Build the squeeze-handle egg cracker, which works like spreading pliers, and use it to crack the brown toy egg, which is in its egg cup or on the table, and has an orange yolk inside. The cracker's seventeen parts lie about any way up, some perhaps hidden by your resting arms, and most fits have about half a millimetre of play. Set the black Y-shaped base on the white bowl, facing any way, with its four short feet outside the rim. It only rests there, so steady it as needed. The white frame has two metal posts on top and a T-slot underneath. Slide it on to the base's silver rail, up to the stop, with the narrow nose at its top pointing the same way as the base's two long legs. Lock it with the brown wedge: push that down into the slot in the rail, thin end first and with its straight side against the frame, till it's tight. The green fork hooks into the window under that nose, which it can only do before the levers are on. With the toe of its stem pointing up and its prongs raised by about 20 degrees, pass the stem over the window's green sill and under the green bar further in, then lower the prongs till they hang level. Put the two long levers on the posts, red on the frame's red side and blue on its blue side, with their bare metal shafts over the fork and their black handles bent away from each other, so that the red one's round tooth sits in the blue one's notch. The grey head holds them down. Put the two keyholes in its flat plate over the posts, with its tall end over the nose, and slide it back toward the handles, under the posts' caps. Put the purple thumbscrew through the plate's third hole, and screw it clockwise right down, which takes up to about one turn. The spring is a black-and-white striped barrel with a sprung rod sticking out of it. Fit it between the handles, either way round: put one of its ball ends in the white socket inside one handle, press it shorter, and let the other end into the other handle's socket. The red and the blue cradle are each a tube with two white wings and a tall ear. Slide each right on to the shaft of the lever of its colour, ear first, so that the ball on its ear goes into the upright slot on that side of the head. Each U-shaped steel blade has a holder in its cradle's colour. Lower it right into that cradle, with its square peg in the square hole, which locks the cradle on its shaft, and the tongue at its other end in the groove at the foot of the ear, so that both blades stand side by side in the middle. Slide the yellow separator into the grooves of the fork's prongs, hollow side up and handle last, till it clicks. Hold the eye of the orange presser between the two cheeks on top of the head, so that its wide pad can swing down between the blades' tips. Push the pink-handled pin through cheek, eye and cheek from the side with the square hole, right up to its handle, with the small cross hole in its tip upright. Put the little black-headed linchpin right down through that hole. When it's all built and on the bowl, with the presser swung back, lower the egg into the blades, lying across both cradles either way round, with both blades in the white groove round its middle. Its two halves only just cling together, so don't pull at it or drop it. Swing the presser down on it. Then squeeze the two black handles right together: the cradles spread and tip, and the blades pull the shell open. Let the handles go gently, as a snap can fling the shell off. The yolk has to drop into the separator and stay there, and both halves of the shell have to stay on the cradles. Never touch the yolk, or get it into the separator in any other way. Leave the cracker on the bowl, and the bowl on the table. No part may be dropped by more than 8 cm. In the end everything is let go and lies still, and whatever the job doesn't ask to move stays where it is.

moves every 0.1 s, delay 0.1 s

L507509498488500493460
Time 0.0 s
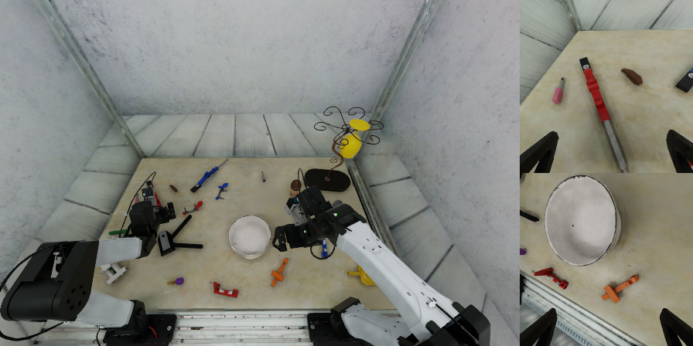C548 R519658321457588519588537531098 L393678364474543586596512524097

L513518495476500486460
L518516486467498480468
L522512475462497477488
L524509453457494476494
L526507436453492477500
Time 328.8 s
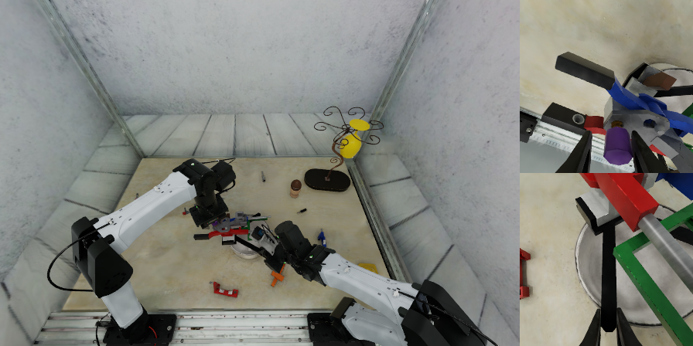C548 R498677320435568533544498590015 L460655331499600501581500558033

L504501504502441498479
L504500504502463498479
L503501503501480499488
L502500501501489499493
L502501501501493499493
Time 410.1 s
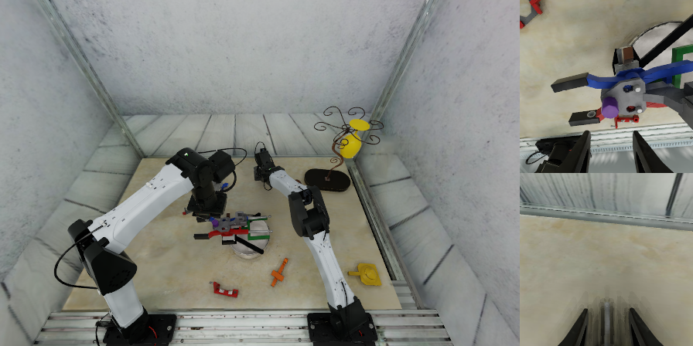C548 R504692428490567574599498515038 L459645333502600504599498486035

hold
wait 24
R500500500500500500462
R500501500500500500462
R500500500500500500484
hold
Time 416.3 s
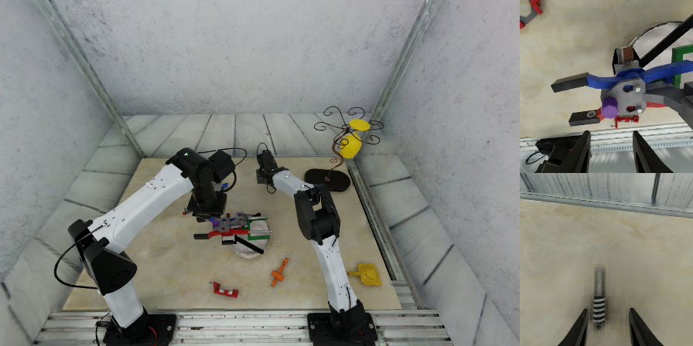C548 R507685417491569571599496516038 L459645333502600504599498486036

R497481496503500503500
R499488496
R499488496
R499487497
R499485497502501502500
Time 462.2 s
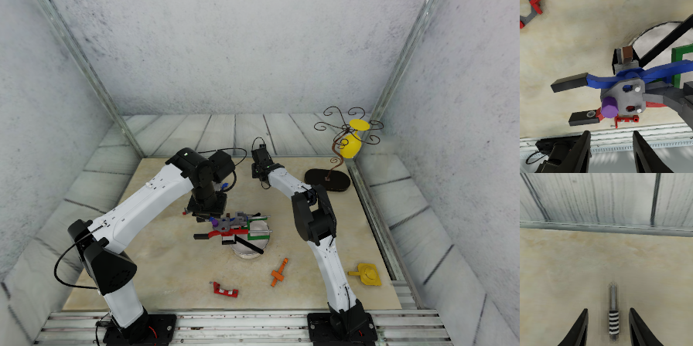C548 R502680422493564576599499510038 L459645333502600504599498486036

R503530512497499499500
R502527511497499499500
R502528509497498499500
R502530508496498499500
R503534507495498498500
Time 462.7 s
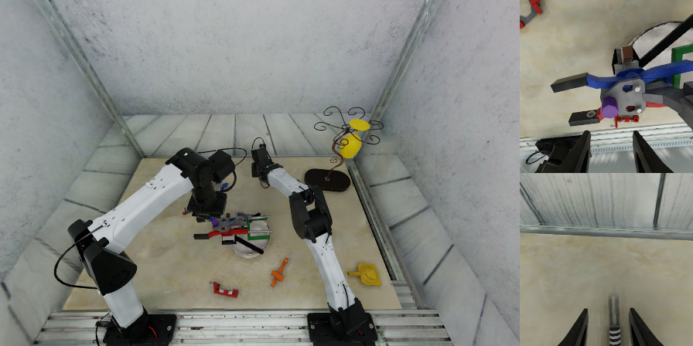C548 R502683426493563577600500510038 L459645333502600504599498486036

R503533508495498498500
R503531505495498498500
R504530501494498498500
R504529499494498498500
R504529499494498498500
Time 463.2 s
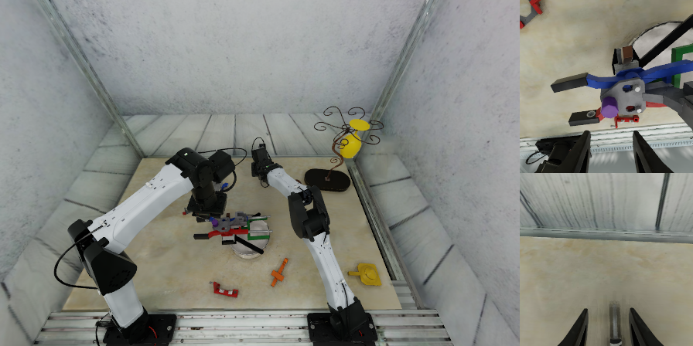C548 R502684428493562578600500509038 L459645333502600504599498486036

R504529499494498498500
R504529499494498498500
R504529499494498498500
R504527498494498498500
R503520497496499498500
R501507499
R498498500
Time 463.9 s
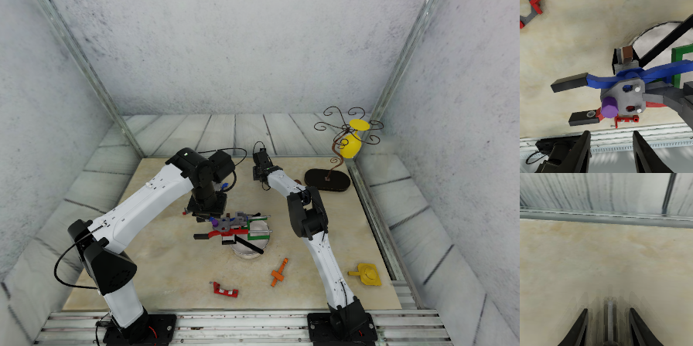C548 R503692428493567574599499511038 L459645333502600504599498486036

R498498500
R498497500
R498497500
R498497500
R498498500
R498498500
R498497500
R498497500
R498498500
R498497500
R498498500
R498498500
R498498500
R498497500
R498497500500500500461
R499498500500500500461
R499498501500500500484
R499498501
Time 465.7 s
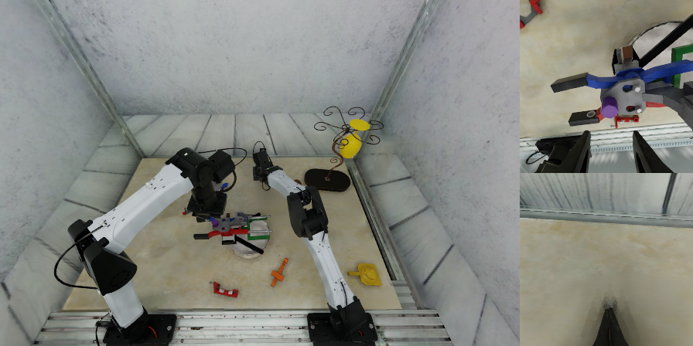C548 R503692428493567574599498511000 L459645333502600504599498486036

R499498501
R499499500
hold
hold
hold
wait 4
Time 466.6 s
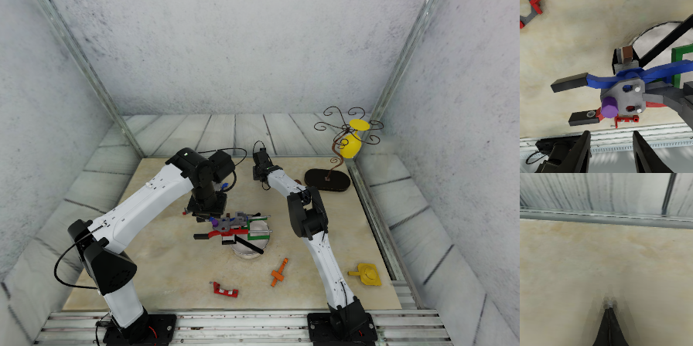C548 R503691428493567574599498511000 L459645333502600504599498486036

hold
hold
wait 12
R500500500500500500539
R500500500500500500539
R501492491500500500524
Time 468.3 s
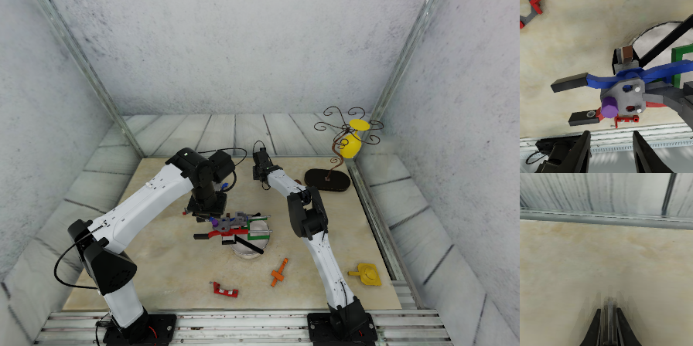C548 R503691428493567574599498511026 L459645333502600504599498486036

R501483482
R503474475
R501453476504500502500
R499445476505500502500
R497441477506500503500
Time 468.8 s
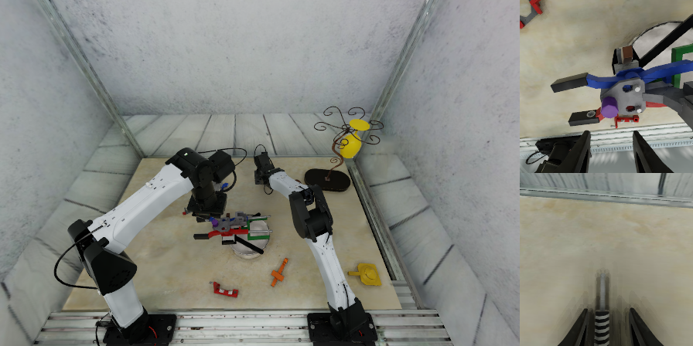C548 R506692420494571570599497511038 L459645333502600504599498486036

R497450486507501503500
R498463492506501503500
R500477497504502502500
R501484498503502501500
R501484498503502501500
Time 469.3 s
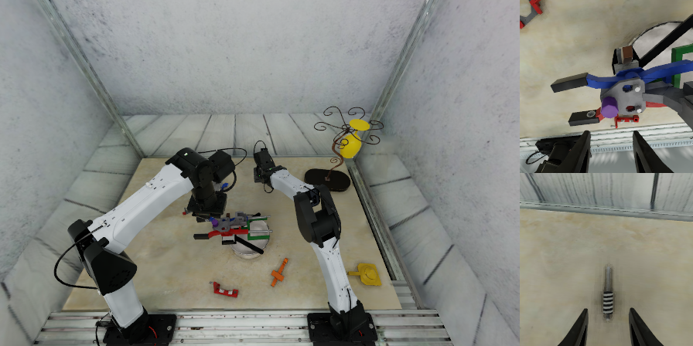C548 R504682416492569572599498512038 L459645333502600504599498486036

R501484498503502501500
R501484498503502501500
R501484498503502501500
R501484498503502501500
R501484498503502501500
R500484499503501501500
R499486500503500501500
R499491500
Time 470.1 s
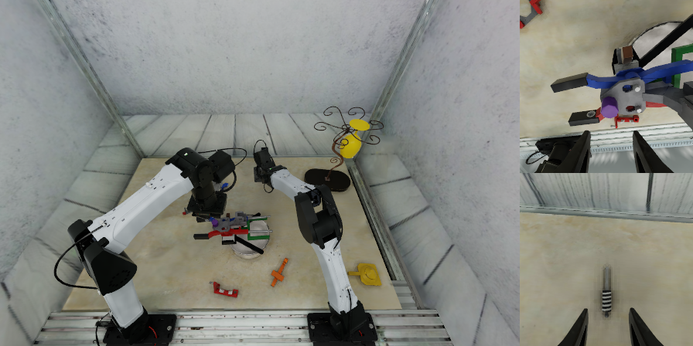C548 R505680415493568573599498511038 L459645333502600504599498486036

R500495500
R499495501
R499494501
R499493501
R499493501
R499493501
R499493502
R499493502
R499493502
R499493502
R499493502
R499493502
R498504511
R497513519
R497517523
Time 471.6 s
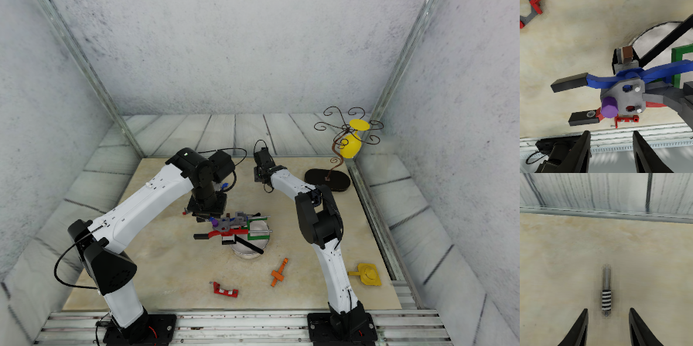C548 R505679416493567574599498511038 L459645333502600504599498486036

R498528525
R499538519
R501539516497500499500
R503534514497499499500
R503527512
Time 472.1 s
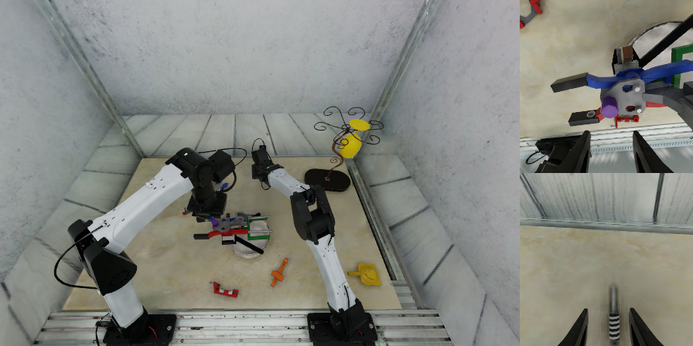C548 R502683422493565576599499510038 L459645333502600504599498486036

R502524512
R502524511497499499500
R501528509497499499500
R502531507495498498500
R503533505495498498500
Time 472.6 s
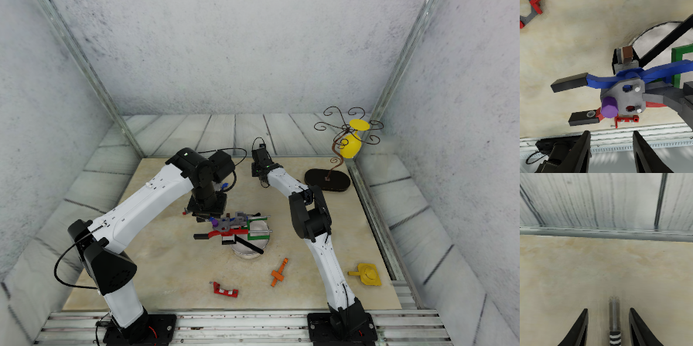C548 R502683427492563578600500510038 L459645333502600504599498486036

R504530504495498498500
R504529501495498498500
R504526501495498498500
R503525501495498498500
R503525500495498498500
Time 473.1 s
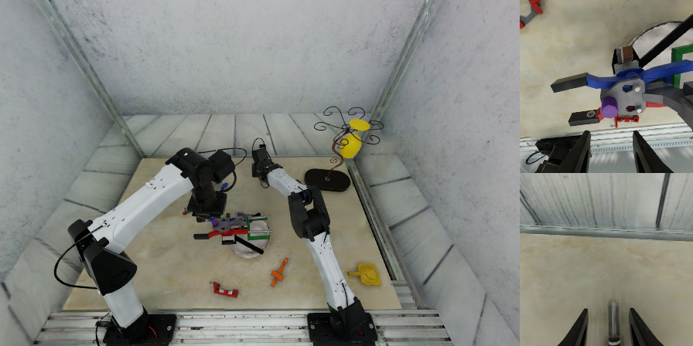C548 R502685428493563577600500510038 L459645333502600504599498486036

R503526500495498498500
R504527499495499498500
R503528499495499498500
R503527499495499498500
R503527499495499498500
R503528499495499498500
R504527499495499498500
R503528499495499498500
R503528499495499498500
R504527499495499498500
R504527499495499498500
R503528499495499498500
R503528499495499498500
R504527499495499498500
R504528499495499498500
R503528499495499498500
R503527499495499498500
R503527499495499498500
R503527499495499498500
R504528499495499498500
R504528499495499498500
R503525499495499499500
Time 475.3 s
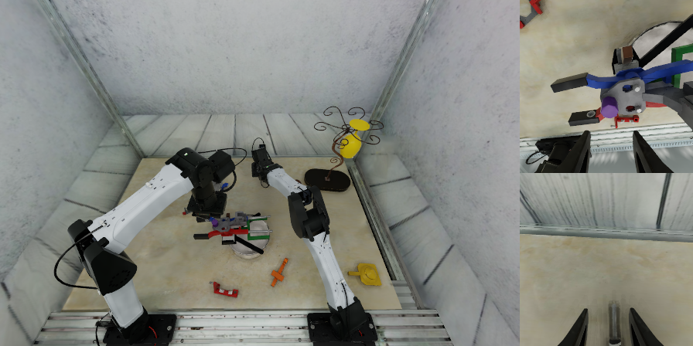C548 R502686428493563577600499510038 L459645333502600504599498486036

R503519500496499499500
R503515500496499499500
R503515500497499499500
R503516500497499499500
R503517499497499499500
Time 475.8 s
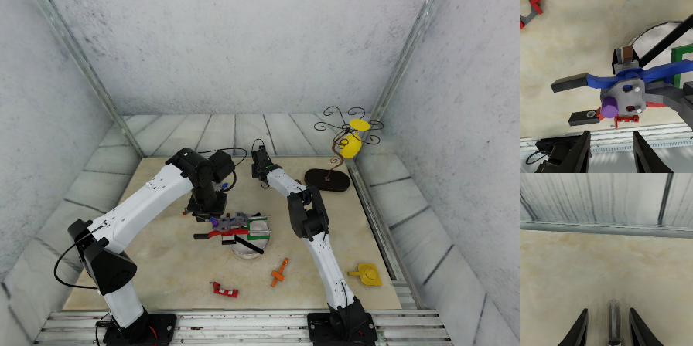C548 R502687428493564577600499510038 L459645333502600504599498486036

R503517499497499499500
R503517499497499499500
R503517499497498499500
R503517500497499499500
R503516499497499499500
R502516499497499499500
R501514499497499500500
R501514499497499500500
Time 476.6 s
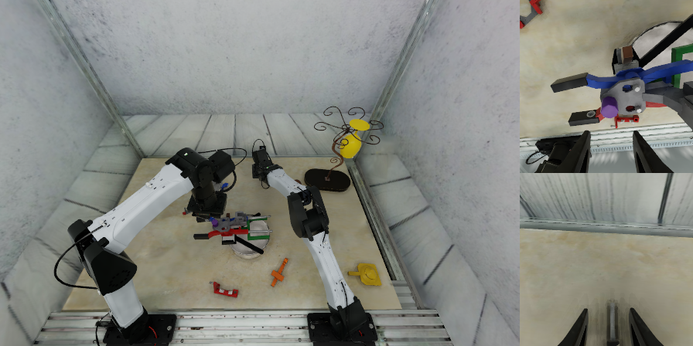C548 R502688428493564576599499510038 L459645333502600504599498486036

R501514499497499500500
R501514499497499499500
R501513499
R502511500
R501506500
R501502501
R500502501
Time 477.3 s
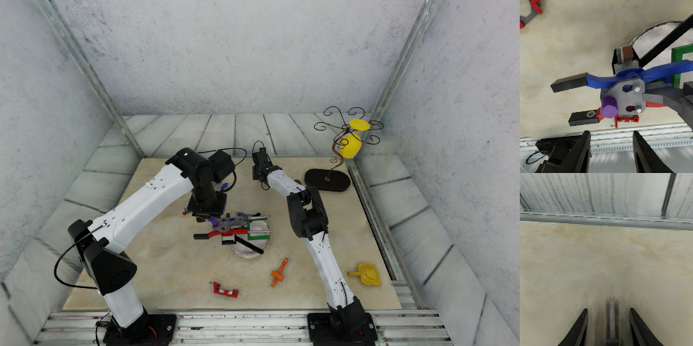C548 R503691428493566575599499510038 L459645333502600504599498486036

R500502501
R500502501
R500503500
R500503500
R500503501
R500503501
R500503501
R500504500
R500505500
R500505500
R501505500
R500505500
R501505500
R501505500
R500505500
R500505500
R500505500
R501505500
R501505500
R501504500
R501503500
R500503500
R500503500
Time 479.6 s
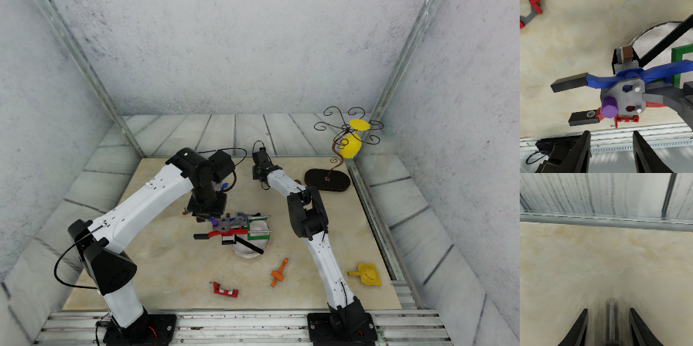C548 R503691428493566575599499511038 L459645333502600504599498486036

hold
hold
hold
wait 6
R500500500500500500461
R500500500500500500461
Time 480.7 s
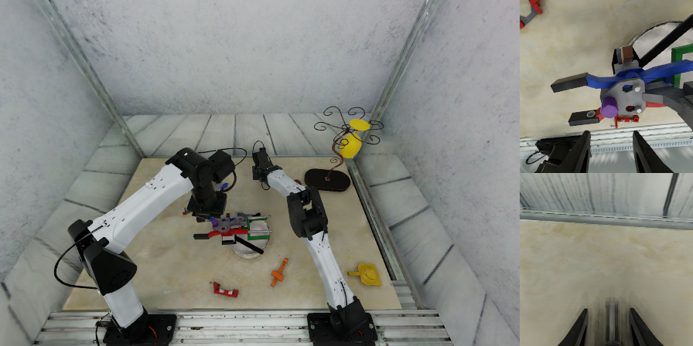C548 R503691428493566574599498511027 L459645333502600504599498486036

R500500500500500500484
hold
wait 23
R500500500500500500539
R500500500500500500539
R501492491500500500524
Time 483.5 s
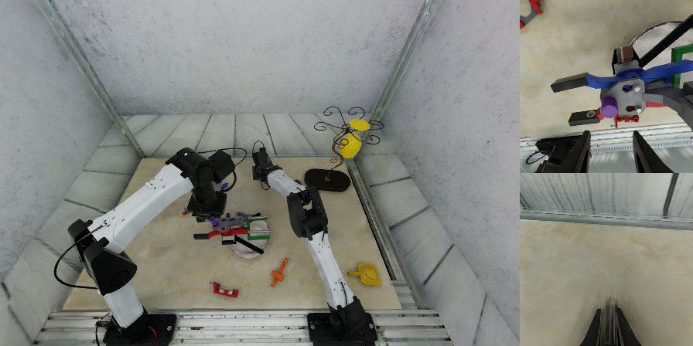C548 R503691428493566574599498511026 L459645333502600504599498486036

R502484482
R502474474
R500452475504500502500
R500445476505500502500
R497441477506500503500
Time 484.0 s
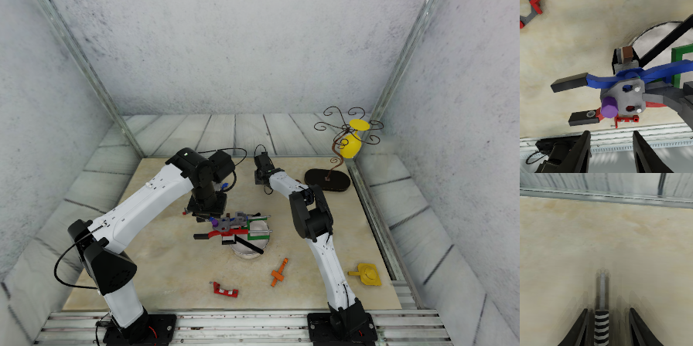C548 R506692420494571571599497511038 L459645333502600504599498486036

R494452485506500503500
R495465491505501502500
R496478495504501502500
R499486496502502501500
R499485496503502501500
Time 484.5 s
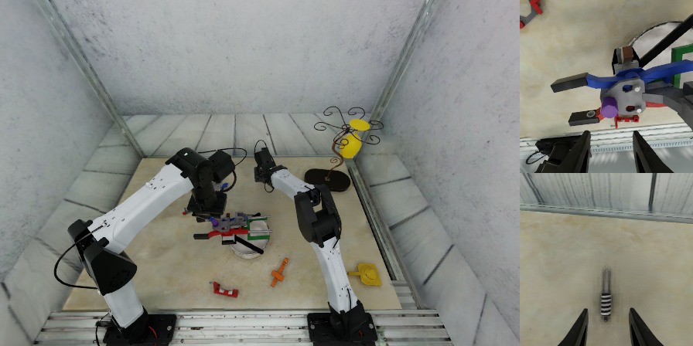C548 R505682416492568573599498512038 L459645333502600504599498486036

R498484496503502501500
R498484496503502501500
R498484496503502501500
R499484496503502501500
R499484496503502501500
R498484497503501501500
R499482499503501502500
R499481499504501502500
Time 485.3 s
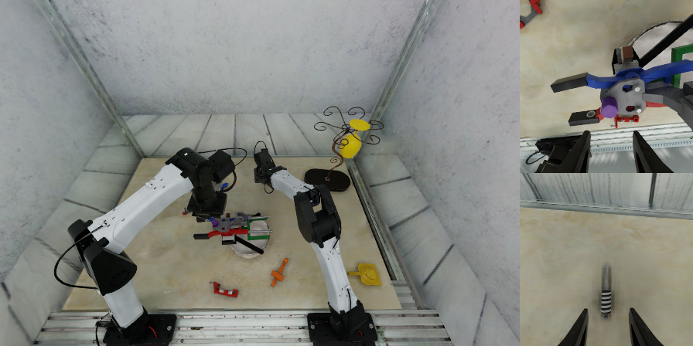C548 R505683416493569572599498512038 L459645333502600504599498486036

R499481499504501502500
R499482499503501501500
R498480500504501502500
R498480500504501502500
R498480500504501502500
R498480500504501502500
R498480500504501502500
R499482500504501501500
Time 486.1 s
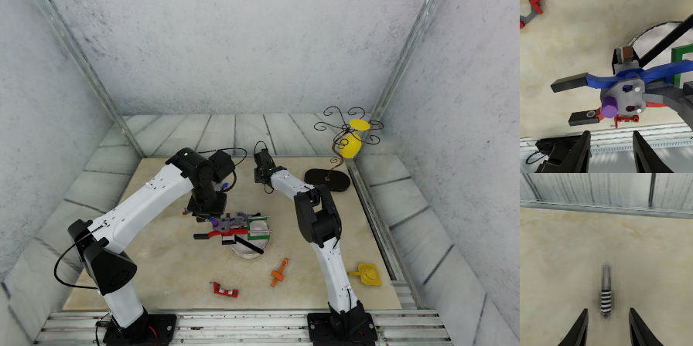C548 R505682415493569572599498511038 L459645333502600504599498486036

R499488500
R500496500
R500503500
R501504500
R500503500
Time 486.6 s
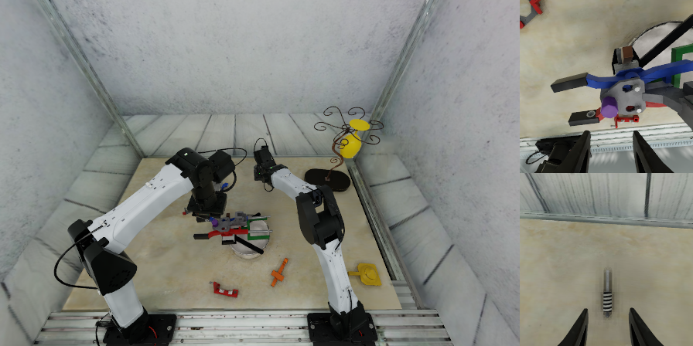C548 R505677415493566574599499511038 L459645333502600504599498486036

R500503500
R499514510
R499523518
R498527522
R499536523
R500542518497499499500
R501539516497499499500
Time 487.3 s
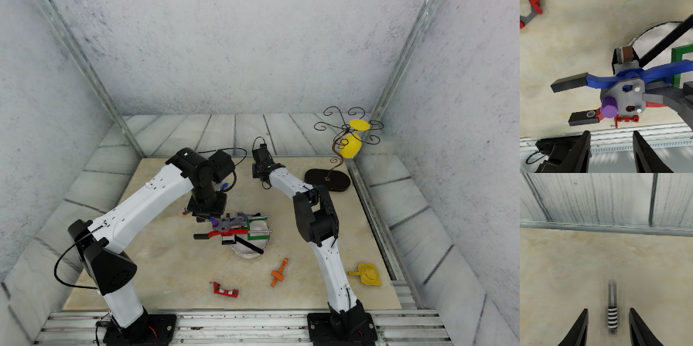C548 R502679420492564576599500511038 L459645333502600504599498486036

R503534515497499499500
R502528514
R501527512
R501529509497498499500
R502532507496498498500
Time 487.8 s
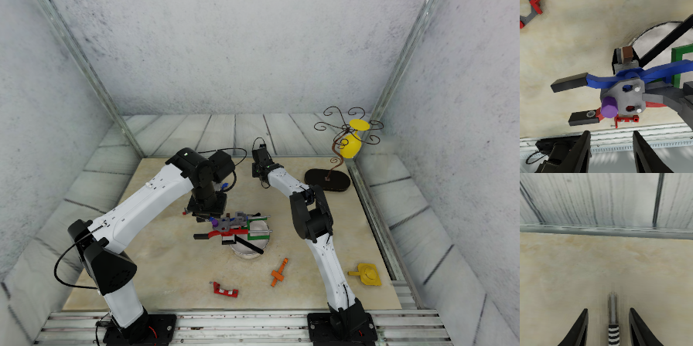C548 R502682425492563577600500510038 L459645333502600504599498486036

R503534507495498498500
R503533507495498498500
R504531505495498498500
R504530501495498498500
R504529500495498498500
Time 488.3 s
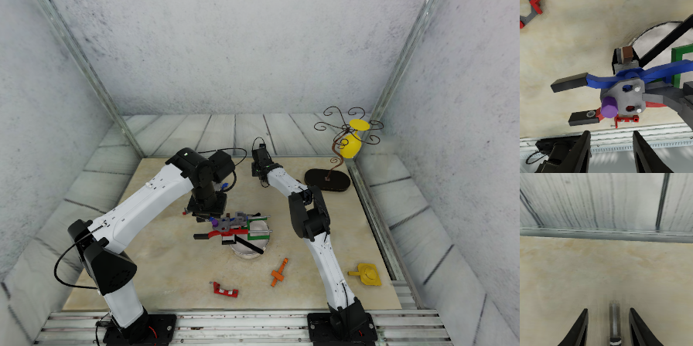C548 R502684428492562578600500510038 L459645333502600504599498486036

R503529499495498498500
R504529499495498498500
R504529500495498498500
R504529500495498498500
R503529499495498498500
R503529499495498498500
R504529499495498498500
R503529499495498498500
R503529499495498498500
R504529499495498498500
R503529499495498498500
R504530499495498497500
R504529499495498498500
R504529499495498498500
R503529499495499498500
R504529499495499498500
R504529499495499498500
R504529500495499498500
R504529500495499498500
R504529499495499498500
R504529499495499498500
R504529500495499498500
R503529499495499498500
R503529499495498498500
R504529499495499498500
R504529500495499498500
R504529500495499498500
R504529500495499498500
R504529499495499498500
R504529499495499498500
R504527499495499498500
R503522500496499498500
R503520500496498498500
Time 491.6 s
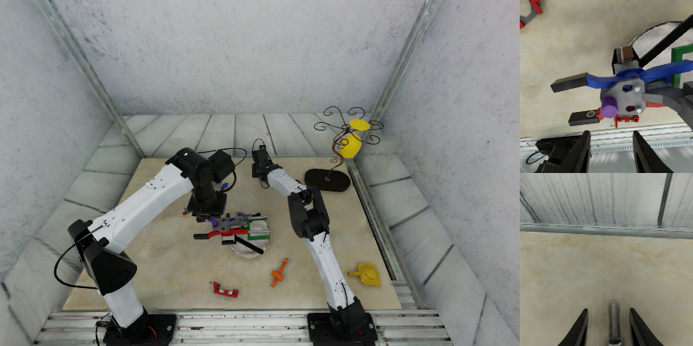C548 R502686428492564577600500510038 L459645333502600504599498486036

R503519500496498498500
R503519499496498498500
R503519499496499499500
R503519499496499499500
R503519499496499499500
R503519499496499499500
R502519500497499499500
R502519500497499499500
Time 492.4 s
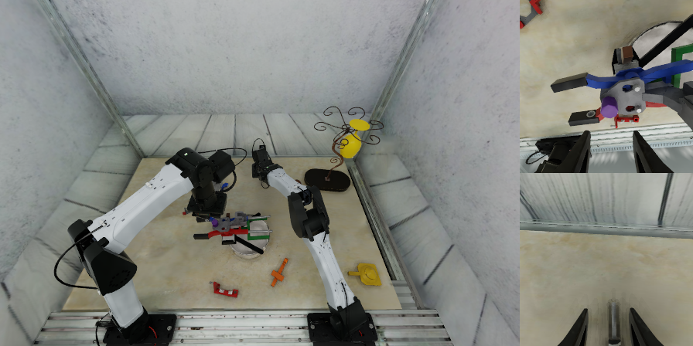C548 R502687428492564576599500510038 L459645333502600504599498486036

R502517500497499499500
R502513500
R502510500
R502510500
R501510500
R501510500
R501510500
R501509500
R501510500
R501509500
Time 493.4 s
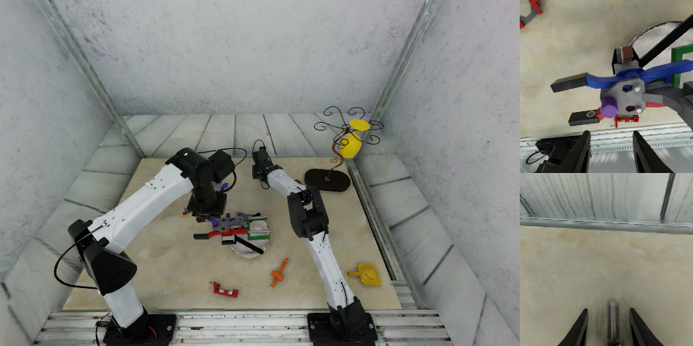C548 R502689428492565576599500510038 L459645333502600504599498486036

R501508500
R501508500
R501508500
R502508499
R502508499
R502508499
R502508499
R501508499
R501508499
R501507499
R500507499
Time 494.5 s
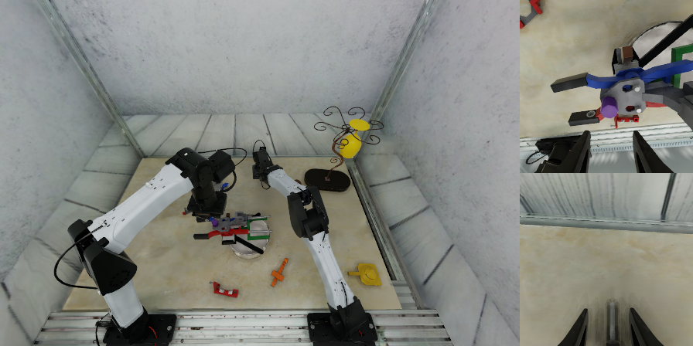C548 R503690428492565575599499511038 L459645333502600504599498486036

R500506499
R501505499
R500504500
R500503500
R500503499
R500502500
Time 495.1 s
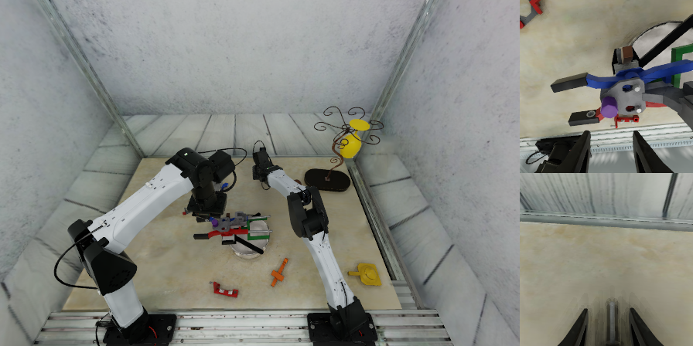C548 R503691428492566575599499511038 L459645333502600504599498486036

hold
hold
hold
hold
hold
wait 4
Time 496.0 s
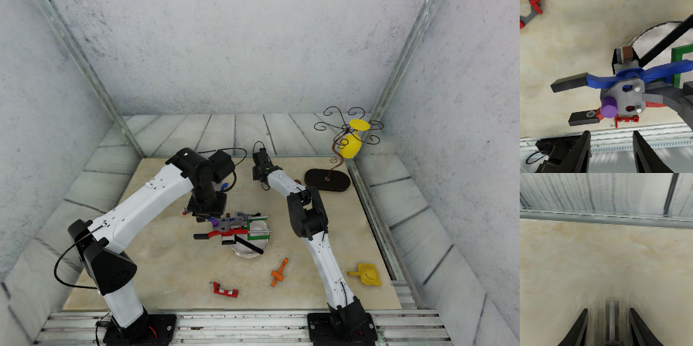C548 R503692428492566574599499511038 L459645333502600504599498486036

hold
hold
R500500500500500500461
R500500500500500500461
R500500500500500500484
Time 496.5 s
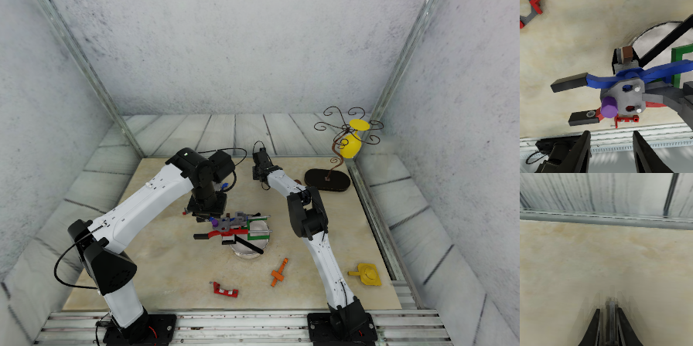C548 R503691428492566574599499511008 L459645333502600504599498486036

hold
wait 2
R500500499500500500539
R500500499500500500539
R501492490500500500524
R502483482
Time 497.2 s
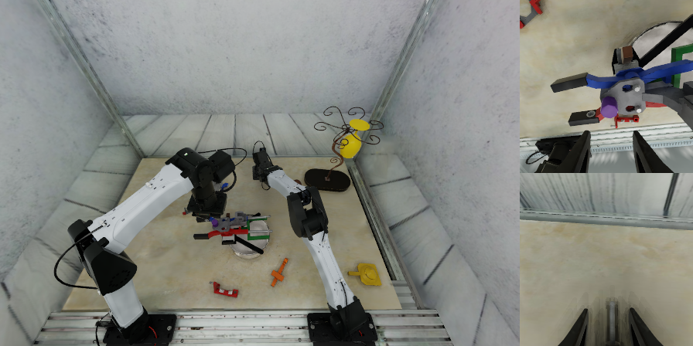C548 R503692428492566574599499511038 L459645333502600504599498486036

R502473474
R500453475503500501500
R500445476505501502500
R497442477506501502500
R496453483505501502500
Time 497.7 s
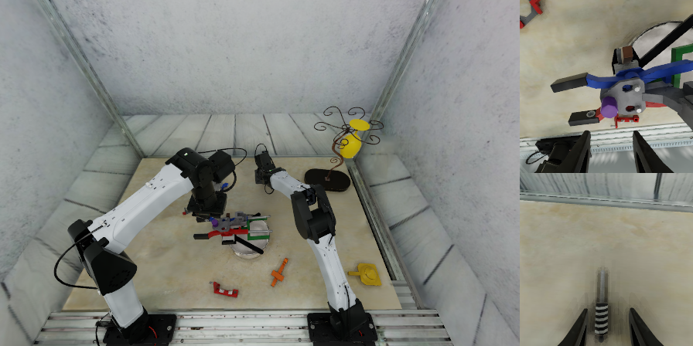C548 R506688419493570571599497512038 L459645333502600504599498486036

R496466490505501502500
R499479494503502501500
R501487494
R500485496502502501500
R500484496503502501500
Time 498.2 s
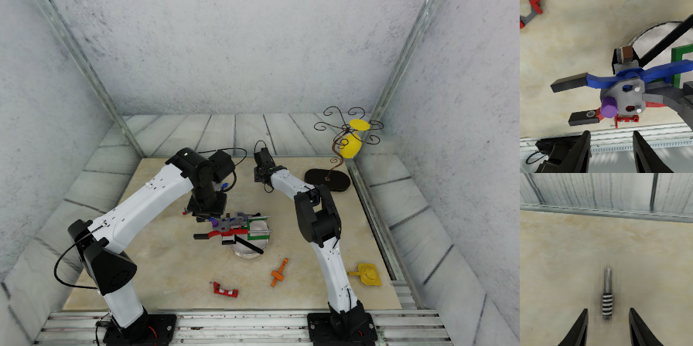C548 R505682416492568573599498513038 L459645333502600504599498486036

R500484496503502501500
R500485496502502501500
R500484496503502501500
R500484496503502501500
R500484496503502501500
R500483496503502501500
R500483497503502501500
R499482498503502501500
R499481499503502501500
R498481499503501501500
R498481499503501501500
R498481499504501501500
R498481499504501501500
R498481499503501501500
R498481499503501501500
R498481499504501501500
R498481499504501501500
R498481499503501501500
R498481499504501501500
R498488497503501501508
R498492496504501501508
